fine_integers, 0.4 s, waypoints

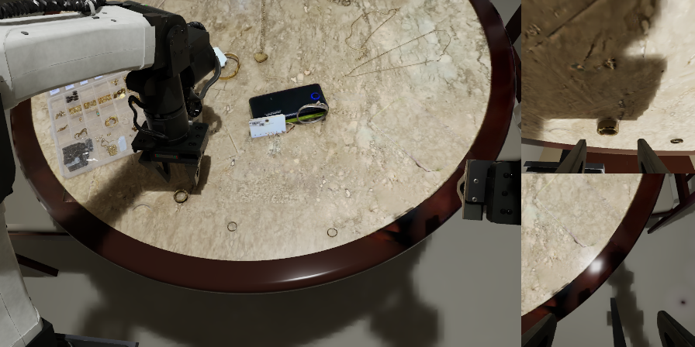R 262 -266 123, 48 -1 -88, 0 -100 1, 89. L 291 183 38, -32 2 -95, -1 -100 -1, 44. Camera 42 -13 568, 44 11 -89, 10 -99 -7
26196,-26627,12250,30340,-31,7832,8883,29131,18343,3842,-30835,129,5087,4375

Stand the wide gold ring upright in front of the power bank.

26189,-26597,12251,30317,-58,7848,8988,27258,18959,4376,-30736,18,6566,4276
